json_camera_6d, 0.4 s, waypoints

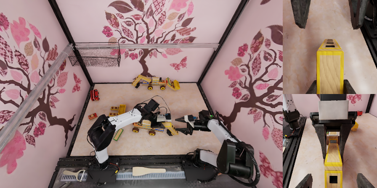R 236 202 751, -96 0 28, 17 -77 61, 59. L 152 213 788, 72 53 44, -18 76 -62, 31. Camera 887, 0 -63 -77
{"right": {"position": [0.236, 0.202, 0.751], "rotation": [-0.217, -0.637, -0.740, 0.174, -0.771, 0.613], "gripper": 0.059}, "left": {"position": [0.152, 0.213, 0.788], "rotation": [0.667, -0.372, -0.645, -0.180, 0.760, -0.624], "gripper": 0.031}}

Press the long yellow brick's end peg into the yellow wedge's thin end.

{"right": {"position": [0.236, 0.202, 0.750], "rotation": [-0.217, -0.636, -0.740, 0.173, -0.771, 0.612], "gripper": 0.060}, "left": {"position": [0.153, 0.212, 0.788], "rotation": [0.666, -0.369, -0.649, -0.181, 0.763, -0.620], "gripper": 0.060}}
